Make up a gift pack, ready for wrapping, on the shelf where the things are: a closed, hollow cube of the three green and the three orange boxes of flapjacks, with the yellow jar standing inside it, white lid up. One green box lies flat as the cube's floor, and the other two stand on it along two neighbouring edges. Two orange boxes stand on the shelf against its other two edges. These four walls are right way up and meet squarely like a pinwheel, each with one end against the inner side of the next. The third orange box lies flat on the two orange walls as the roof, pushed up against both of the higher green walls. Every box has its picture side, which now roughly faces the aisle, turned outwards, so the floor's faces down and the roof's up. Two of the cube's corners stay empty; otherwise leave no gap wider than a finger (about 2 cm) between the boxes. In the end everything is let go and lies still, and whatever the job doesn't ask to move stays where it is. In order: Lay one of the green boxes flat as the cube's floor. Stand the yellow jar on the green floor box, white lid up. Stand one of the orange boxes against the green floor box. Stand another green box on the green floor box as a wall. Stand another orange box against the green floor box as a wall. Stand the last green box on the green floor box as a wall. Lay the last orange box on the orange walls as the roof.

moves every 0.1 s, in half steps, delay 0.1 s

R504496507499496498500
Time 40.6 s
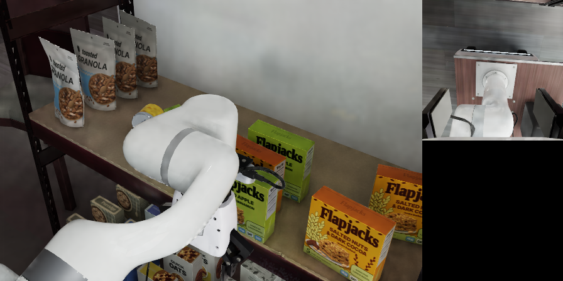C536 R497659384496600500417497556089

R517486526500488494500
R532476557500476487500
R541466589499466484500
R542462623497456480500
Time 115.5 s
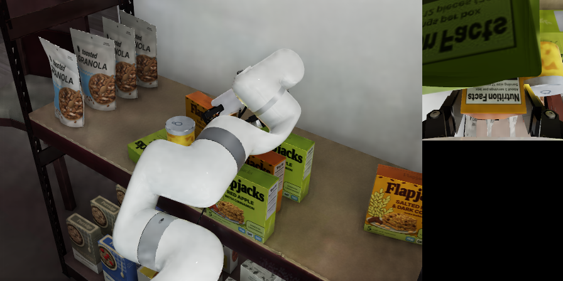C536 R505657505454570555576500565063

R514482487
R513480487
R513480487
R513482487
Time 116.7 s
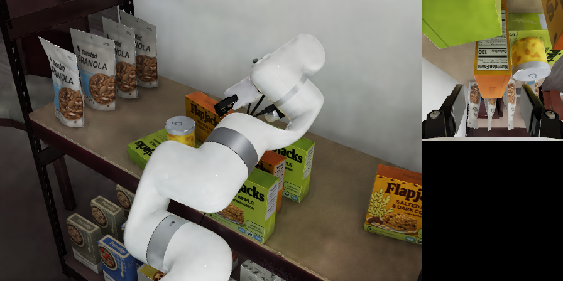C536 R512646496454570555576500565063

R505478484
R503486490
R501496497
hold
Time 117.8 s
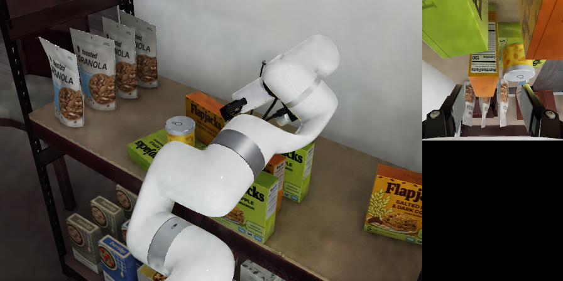C536 R518645481448569551572502570063

R549490322510482516500
R530482323517484518500
R510478340520488516500
R497478374519492512500
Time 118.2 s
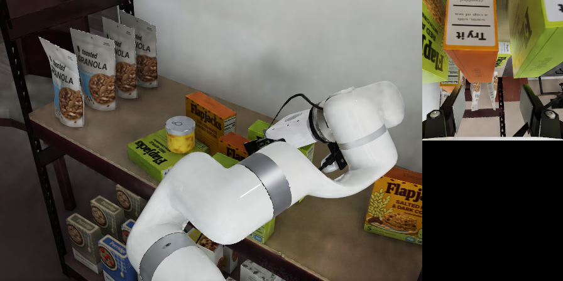C536 R525643446433555550561502579063

R493484424513496508500
R497492472
R498498494
hold
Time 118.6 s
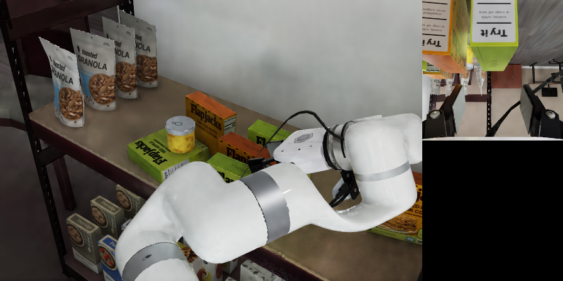C536 R524640436431550552559499580063

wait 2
R500512500
R500524500
R499528498
R499526498
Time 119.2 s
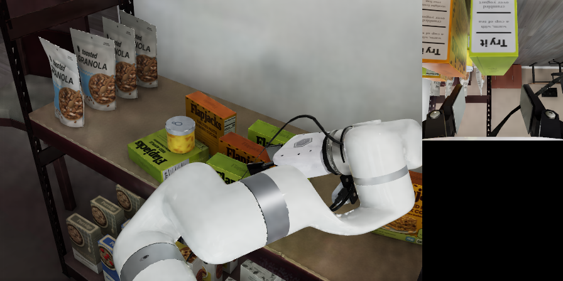C536 R524644436430550552559499580063

R500526500
R500528500
R501528497
R501526497
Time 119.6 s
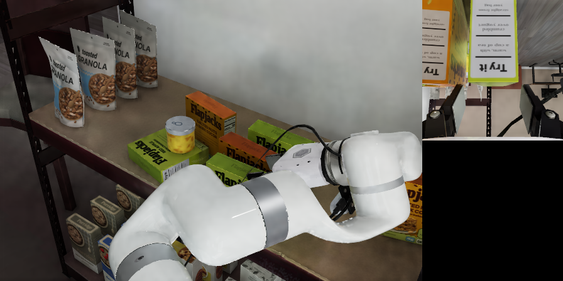C536 R524650436430550552559499581063

R502514499
R502514499
R502518499
R499518498
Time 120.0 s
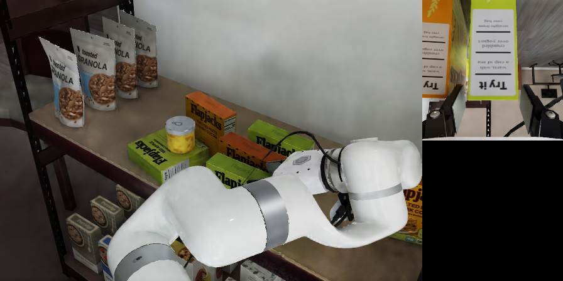C536 R525653436430550552559499580063

R500516500
R502516499
R502514499
R502512499
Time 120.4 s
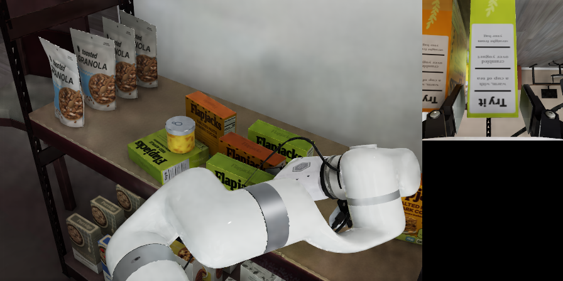C536 R525657435430550552559499581063

R502510499
R500506500500500500460
R500502500500500500460
R500500500500500500460
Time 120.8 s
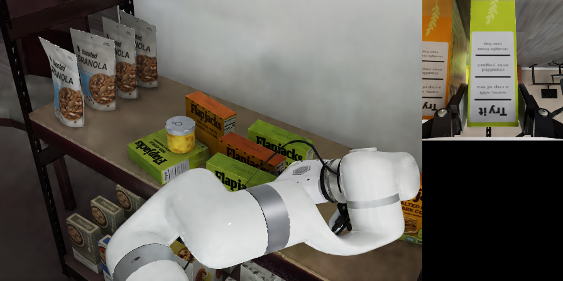C536 R525658435430550552559499581048

R500500500500500500460
R500500500500500500460
R500500500500500500460
R500500500500500500460
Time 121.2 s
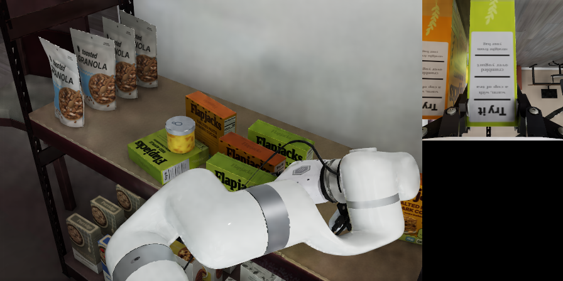C536 R525658435430550552559499580040

R498490494
R495480491
R495474491
R494472489
R496484493
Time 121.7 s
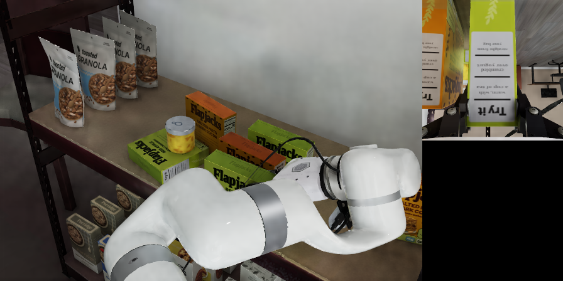C536 R524654433430550551559500581040

R499494498
hold
hold
R494496502501496496490
R476490510506486485490
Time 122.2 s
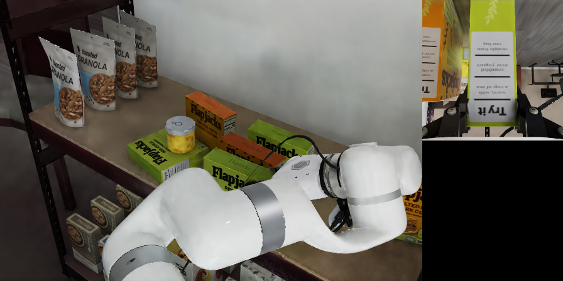C536 R524653433430550551559499581040

R451480519512472475490
R429470522517460464490
R415460523523452456490
R402452521528444452490
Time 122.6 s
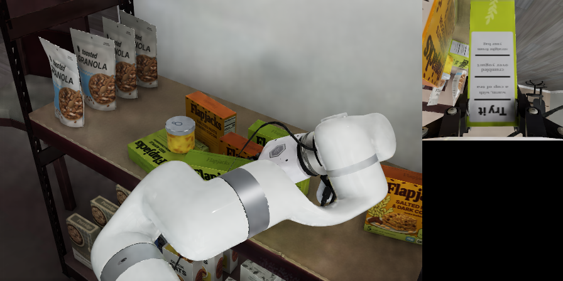C536 R513650437431560540536480591040

R393446516533436448490
R389440509535432448490
R390436500538432451490
R396436493537434455490
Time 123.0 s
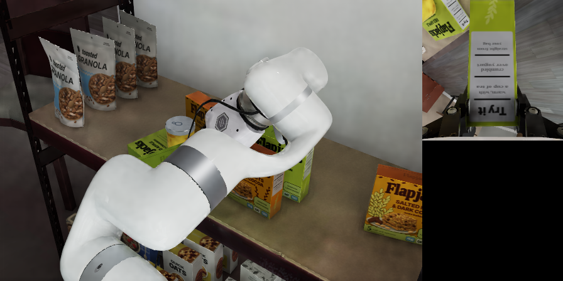C536 R488638439443578525471452583040

R404440486534438459490
R416444484532444464490
R432450481528454471490
R452462483521466480490
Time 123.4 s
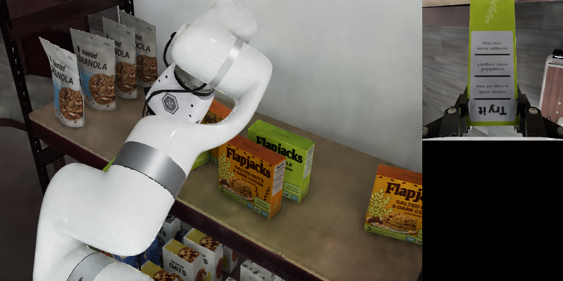C536 R472629437454586522432450554040

R471476489513482487490
R488490496505494496490
R497496499
hold
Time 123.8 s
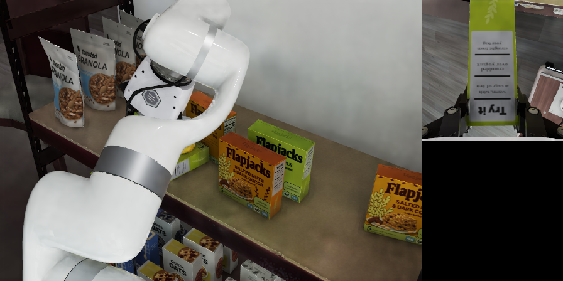C536 R467625435458587524423452541040

hold
hold
R499500503501498497490
R499502509504492494490
R498502518509486490490
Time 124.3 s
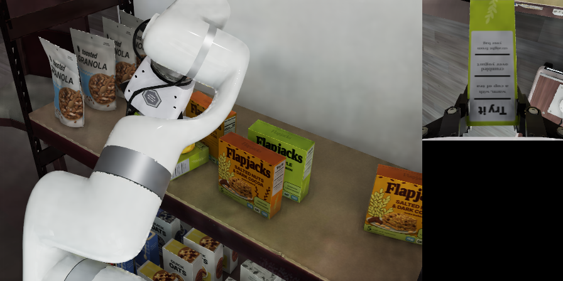C536 R467625435459588524421452539040

R497504528514480485490
R493506536518472479490
R490506544521464476490
R485504548522460471490
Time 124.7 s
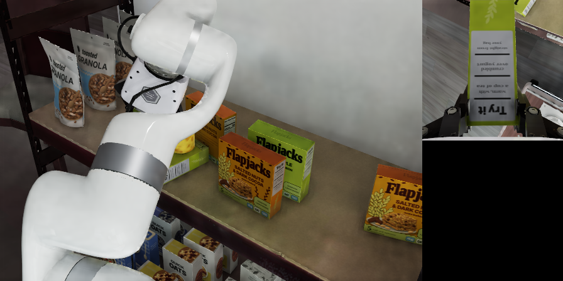C536 R466626443467590528409462514040

R480504553523456469490
R473500558526452466490
R470496561527450463490
R461492560527446461490
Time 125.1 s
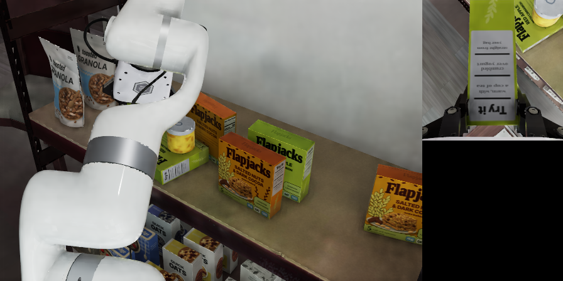C536 R463626454478591536403484480040

R455488560526444459490
R450484557527444457490
R445480555527446457490
R439478549524448460490
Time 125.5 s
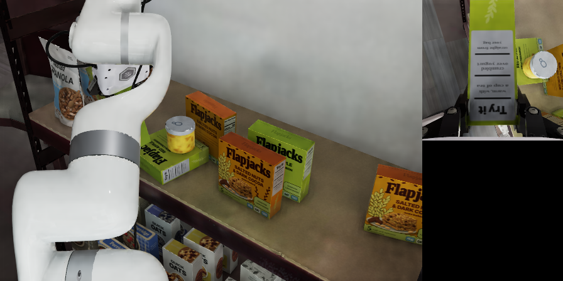C536 R454622466489587548421522442040

R437476545522450461490
R439474538523454462490
R441476531520458466490
R446478523517466471490
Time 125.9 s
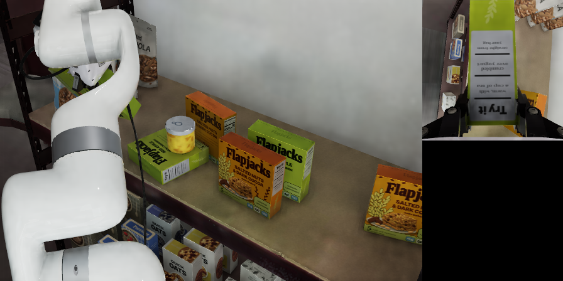C536 R440616475495579561462555425040

R453482518515472476490
R463486510511480482490
R479492507505490490490
R491496503503496497490
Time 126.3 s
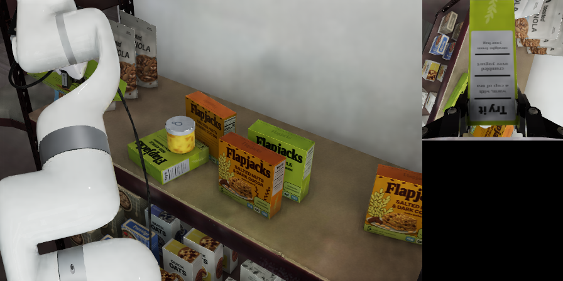C536 R434613478496575566480564426040

hold
hold
hold
hold
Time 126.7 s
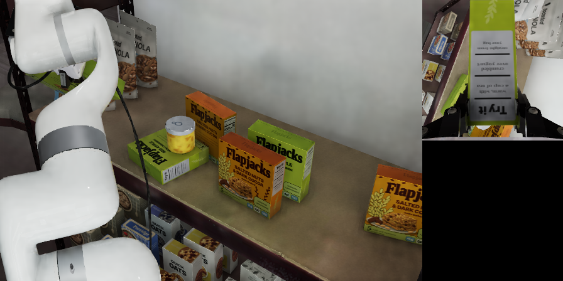C536 R433613479496575566482565426040

hold
R504504507500498494490
R519520523499496479490
R533542546496492463490
R544560565493490448490
R553572579489488436490
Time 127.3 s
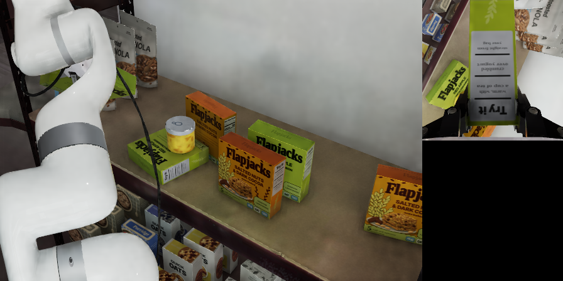C536 R439617485509574566499567425040

R557578584484484429490
R559578585480482424490
R555574580476482424490
R546568573475482426490
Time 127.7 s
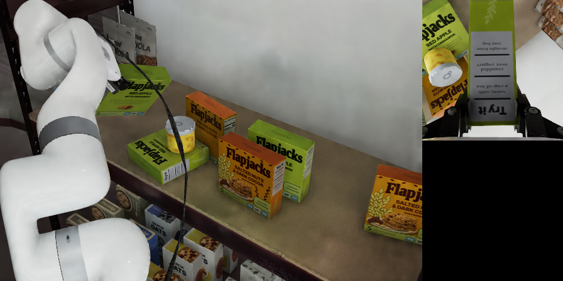C536 R454632503545566561546541421040

R537560565475484433490
R528550552476488443490
R518540540481492458490
R508526525488496477490
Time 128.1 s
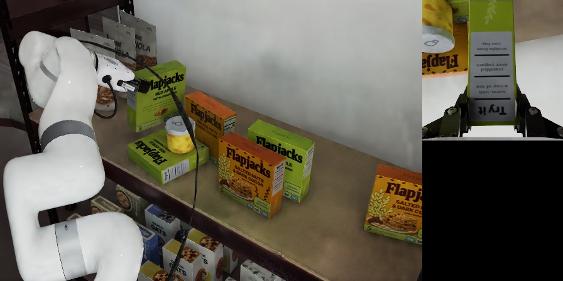C536 R461639513563552557563507423040

R503512509495498491490
hold
hold
hold
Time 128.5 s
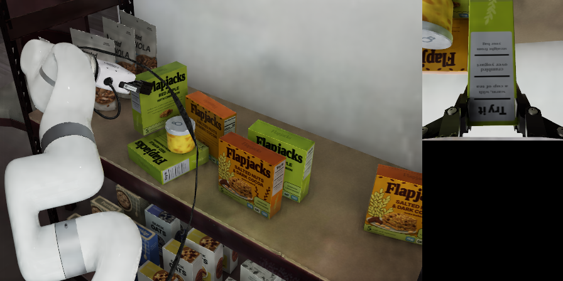C536 R461642515566550556565499424040

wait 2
R509502501
R520504502
R523506499
R522506497502502499490
